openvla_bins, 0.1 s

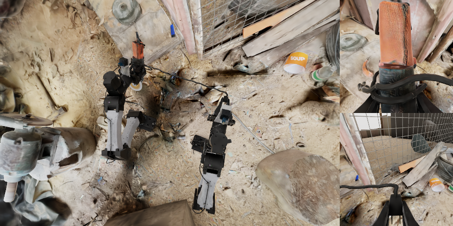R 224 -48 700, 26 -95 16, 96 23 -17, 21. L -167 -246 887, 46 -80 39, 89 39 -24, 52. Camera 1091, -18 -1 -98

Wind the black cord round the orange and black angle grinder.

143 136 125 131 128 145 0 122 127 129 128 128 128 28
